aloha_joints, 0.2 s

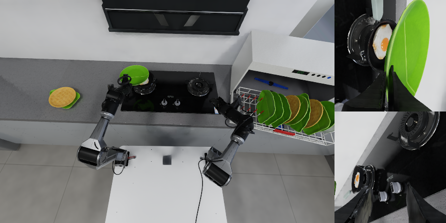R joints -37 50 -50 59 69 -2, 254 -262 199, 79 40 -46, -22 -52 -83, 40. L joints -14 69 -71 8 43 -102, 353 228 216, 80 -6 -59, 59 -9 80, 4. Camera -177 6 865, 48 0 -88, 1 -100 1
[-0.248, 1.206, -1.239, 0.139, 0.753, -1.778, 0.04, -0.642, 0.875, -0.879, 1.025, 1.211, -0.034, 0.40]

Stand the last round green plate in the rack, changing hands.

[-0.377, 1.214, -1.205, 0.146, 0.711, -1.767, 0.00, -0.457, 0.896, -0.906, 1.004, 1.207, 0.144, 0.40]
